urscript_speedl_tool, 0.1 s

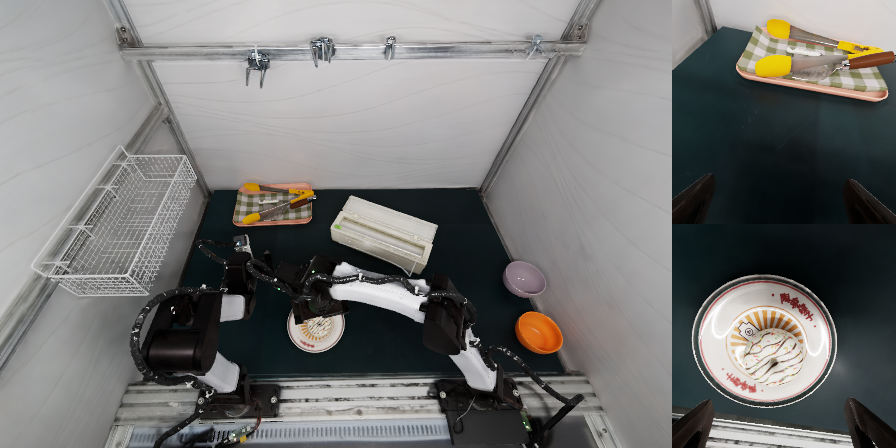R -40 770 305, -2 99 12, 97 -1 23, 92. L -264 796 496, -12 46 88, 98 -6 17, 92. Camera 880, 0 78 62, 100 0 0

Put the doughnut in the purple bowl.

speedl(in_tool([-0.010, -0.013, 0.068, 0.00, -0.25, 0.00]), a=5) # right
rq_move(0) # right
speedl(in_tool([0.000, 0.000, 0.000, 0.00, 0.00, 0.00]), a=5) # left
rq_move(0) # left
